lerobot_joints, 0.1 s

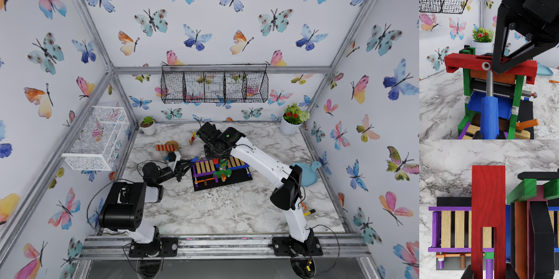R joints 51 124 130 -74 18 36, 350 44 207, 46 10 -88, 20 -98 -1, 24. L joints -2 91 21 74 61 -7, 312 150 183, 45 -89 3, -89 -45 6, 12. Camera -117 68 881, 63 0 -78, -1 -100 0
{"right_j1.pos": 50.6, "right_j2.pos": 123.8, "right_j3.pos": 130.5, "right_j4.pos": -74.1, "right_j5.pos": 17.6, "right_j6.pos": 35.6, "right_grip.pos": 25, "left_j1.pos": -1.9, "left_j2.pos": 91.0, "left_j3.pos": 21.3, "left_j4.pos": 73.5, "left_j5.pos": 61.5, "left_j6.pos": -6.8, "left_grip.pos": 13}

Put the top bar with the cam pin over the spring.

{"right_j1.pos": 50.5, "right_j2.pos": 122.0, "right_j3.pos": 129.4, "right_j4.pos": -73.3, "right_j5.pos": 18.9, "right_j6.pos": 34.8, "right_grip.pos": 0, "left_j1.pos": -1.9, "left_j2.pos": 91.0, "left_j3.pos": 21.1, "left_j4.pos": 73.5, "left_j5.pos": 61.6, "left_j6.pos": -6.8, "left_grip.pos": 0}
